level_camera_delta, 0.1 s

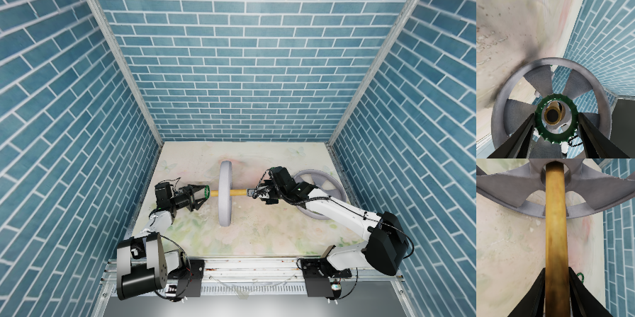R 107 722 395, -51 75 41, -5 -50 86, 29. L -147 738 396, 80 27 54, -10 -82 57, 60. Camera 879, 1 77 63, 100 -1 0

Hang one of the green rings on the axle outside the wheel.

R500500500500500500471 L501501500500500500496
